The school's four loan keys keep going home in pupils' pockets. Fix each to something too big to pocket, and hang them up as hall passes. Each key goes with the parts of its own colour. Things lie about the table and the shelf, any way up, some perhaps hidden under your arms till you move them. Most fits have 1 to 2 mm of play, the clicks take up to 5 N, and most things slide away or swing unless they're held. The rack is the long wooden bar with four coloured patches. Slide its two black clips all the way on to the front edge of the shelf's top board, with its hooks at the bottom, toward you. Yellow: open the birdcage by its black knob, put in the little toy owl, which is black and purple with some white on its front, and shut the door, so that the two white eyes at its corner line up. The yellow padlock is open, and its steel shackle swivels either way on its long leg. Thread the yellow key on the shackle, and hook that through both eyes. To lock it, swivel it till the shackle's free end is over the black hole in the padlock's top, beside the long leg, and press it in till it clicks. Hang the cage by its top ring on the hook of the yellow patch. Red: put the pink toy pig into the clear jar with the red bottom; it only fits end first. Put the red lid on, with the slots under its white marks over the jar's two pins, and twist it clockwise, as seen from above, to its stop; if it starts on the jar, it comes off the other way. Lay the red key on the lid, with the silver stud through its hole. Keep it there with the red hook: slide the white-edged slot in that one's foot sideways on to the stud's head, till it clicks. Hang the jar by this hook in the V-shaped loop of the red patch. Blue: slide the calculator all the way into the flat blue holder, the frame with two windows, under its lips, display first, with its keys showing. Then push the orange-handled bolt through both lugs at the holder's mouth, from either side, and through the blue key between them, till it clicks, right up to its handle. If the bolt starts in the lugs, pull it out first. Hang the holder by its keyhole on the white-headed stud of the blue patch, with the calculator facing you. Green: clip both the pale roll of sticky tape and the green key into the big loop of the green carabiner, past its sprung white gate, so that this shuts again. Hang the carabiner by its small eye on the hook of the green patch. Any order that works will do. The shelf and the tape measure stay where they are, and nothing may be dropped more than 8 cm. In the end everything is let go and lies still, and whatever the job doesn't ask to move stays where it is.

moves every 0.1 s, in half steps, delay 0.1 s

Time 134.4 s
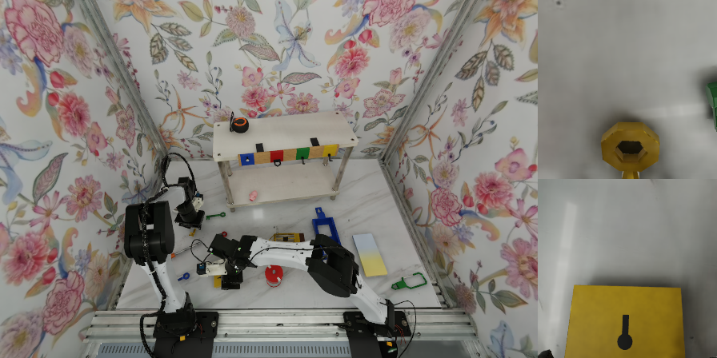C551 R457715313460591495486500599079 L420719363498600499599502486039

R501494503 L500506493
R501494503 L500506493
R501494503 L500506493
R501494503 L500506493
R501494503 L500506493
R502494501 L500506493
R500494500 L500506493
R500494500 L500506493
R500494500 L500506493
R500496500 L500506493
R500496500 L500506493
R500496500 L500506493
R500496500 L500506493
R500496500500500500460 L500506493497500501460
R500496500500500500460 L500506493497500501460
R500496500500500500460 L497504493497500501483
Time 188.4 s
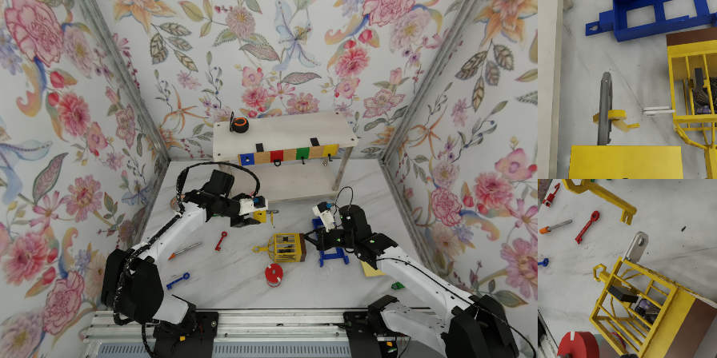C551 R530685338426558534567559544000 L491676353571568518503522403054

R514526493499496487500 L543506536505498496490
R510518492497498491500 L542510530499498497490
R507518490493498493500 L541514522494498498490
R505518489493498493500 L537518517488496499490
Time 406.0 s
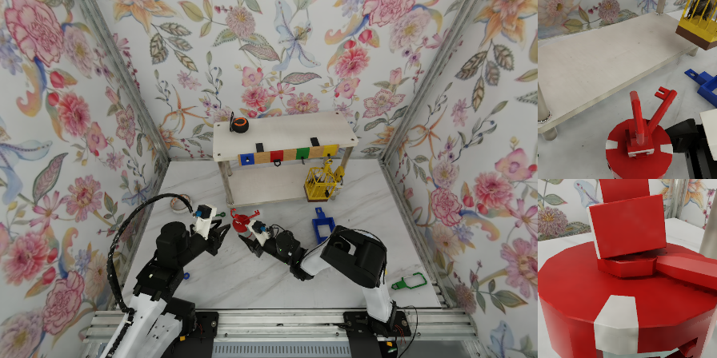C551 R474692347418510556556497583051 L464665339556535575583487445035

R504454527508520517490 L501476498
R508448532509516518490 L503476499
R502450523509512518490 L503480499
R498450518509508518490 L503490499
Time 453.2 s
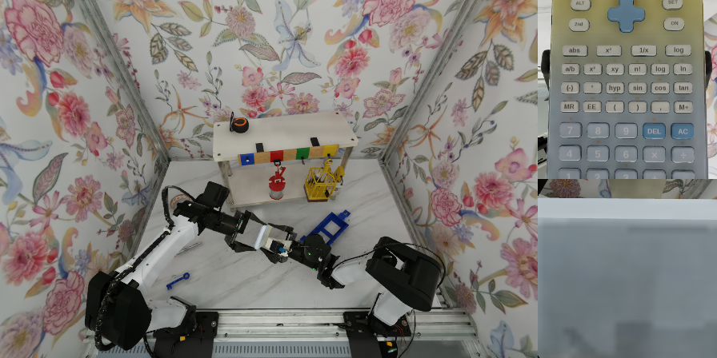C551 R494682337414510550539450577081 L493669328584554493538450578080

R516500491500500500511
R528504483 L502496501
R539510478 L502494501
R534518482 L501496498
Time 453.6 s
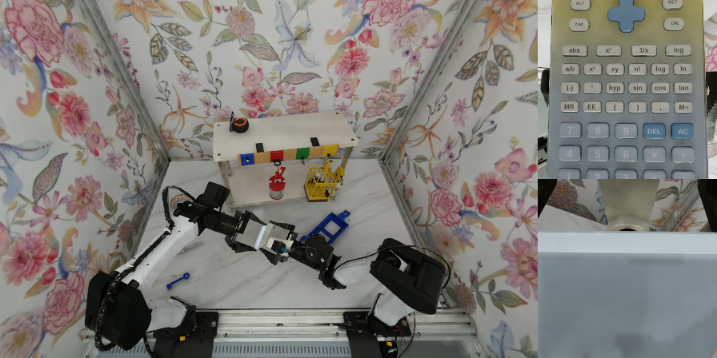C551 R495679336413507550540449576091 L493669328584553493538450578080

R529524486496500495500
R525530483496500492500
R527532482494500491500
R527528482494500491500
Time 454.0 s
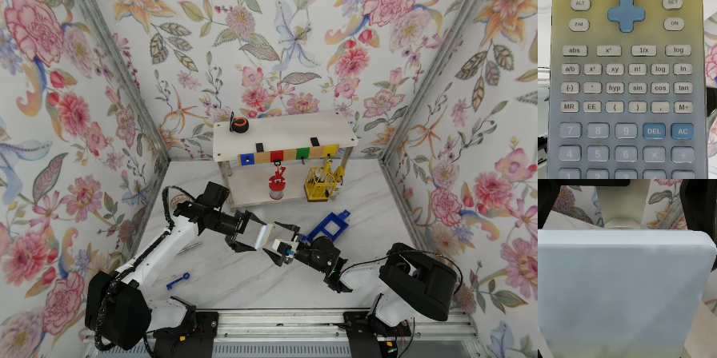C551 R499677334414505550541449575091 L493669328584553493538450578080

R525530483494500491500
R524540485492500490500
R523546487492500487500 L500496500
R519546489492498487500 L501496503
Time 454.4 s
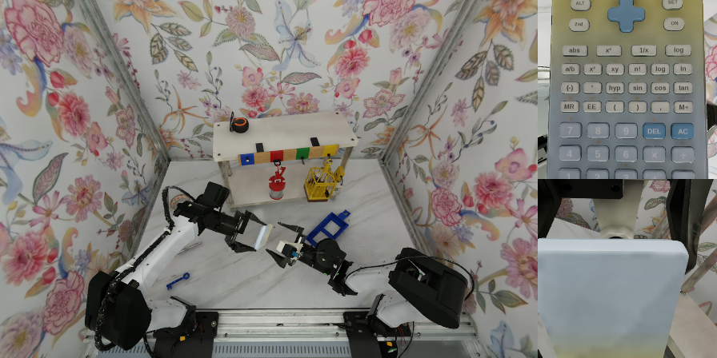C551 R501675333414502551542449575091 L493669328584554493538451578080

R514540490492498487500 L501496503
R510542492492498487500 L501496503
R508546491492498487500 L501496503
R508548491490498486500 L502496501
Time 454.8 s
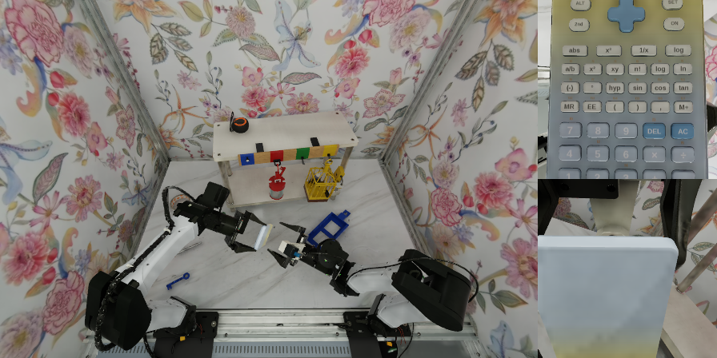C551 R502675333414502551543449574091 L493669328584554492538451578080

R507548490490498486500 L502496501
R506544492492498487500 L501496503
R503532495494498491500 L501496503
R501520498497498493500
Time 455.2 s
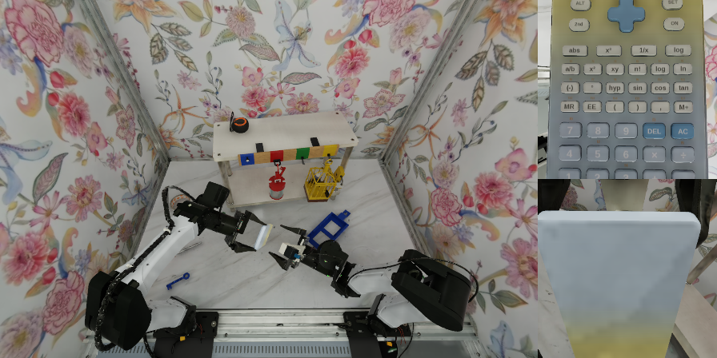C551 R503678332414506550541449576091 L493669328584553493538450578080

R500514500
R500508500
R500504500
hold
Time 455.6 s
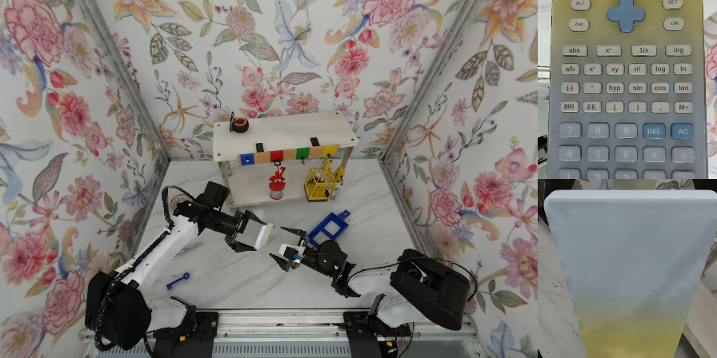C551 R503680331414509550539450577091 L493668328584553493538450578080

hold
hold
hold
hold
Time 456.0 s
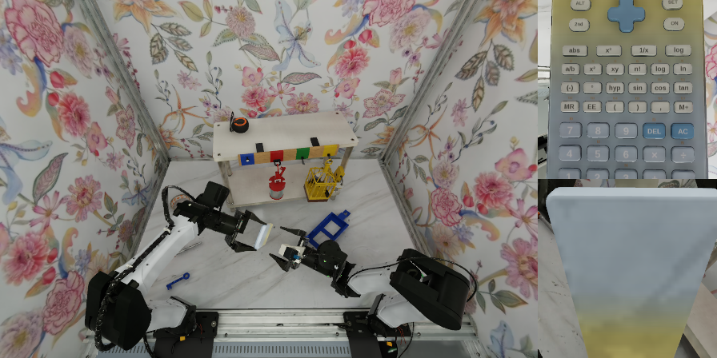C551 R503681331414509550539449577091 L493668328584553493538450578080

R525522502476520501500 L503494495512510508490
R553546504452540500500 L509488489524520514490
R569546498443548503500 L514482486536528519490
R569532493445550507500 L514490483538530523490
R569526490450550507500 L508500484537530527490
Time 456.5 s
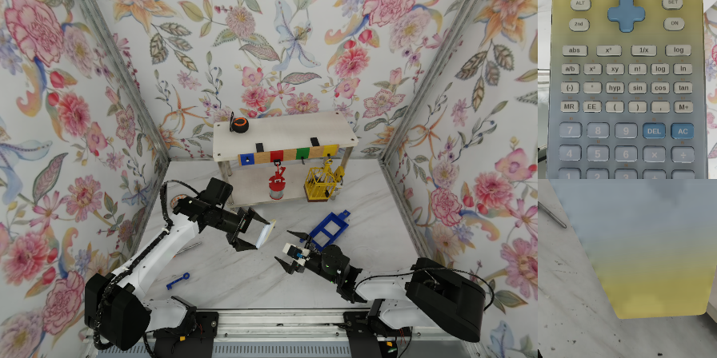C551 R510685330421519558549463579091 L495664326582557492547442567080

R570532489451548506500 L504506486538530530490
R571532487451548506500 L505508489541530529490
R574532487451548506500 L505508489541530529490
R570530484452546507500 L504512491541530529490
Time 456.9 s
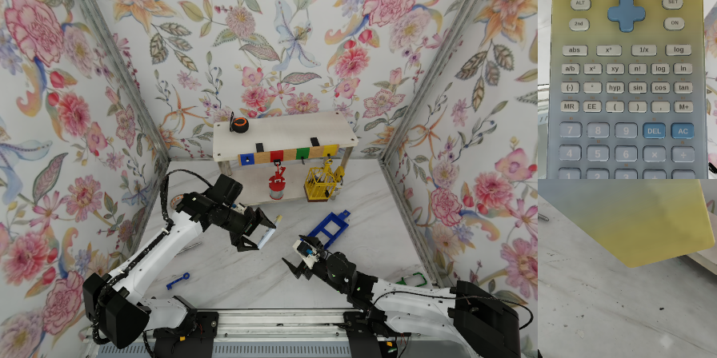C551 R518685328431528567565482574091 L498660323574567492562437546080

R568522485454546508500 L504514493542530530490
R564514487455544511460 L504520498545530530490
R558502488456542512460 L504524498545530530490
R556496492457540515460 L504532501546530528490
